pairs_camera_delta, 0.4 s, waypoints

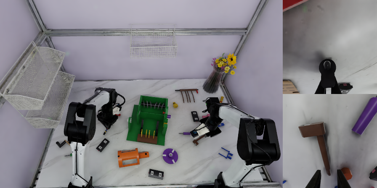R 357 222 918, -3 63 77, -40 -72 57, 25. L -194 191 951, -9 79 61, 86 36 -35, 9. Camera 878, 0 -64 -77

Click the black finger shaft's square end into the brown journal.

R: position x=-2 y=+15 z=+7 rotation rx=-1.0 ry=+0.1 rz=+0.3 grip=+1 | L: position x=+0 y=+0 z=+0 grip=-9
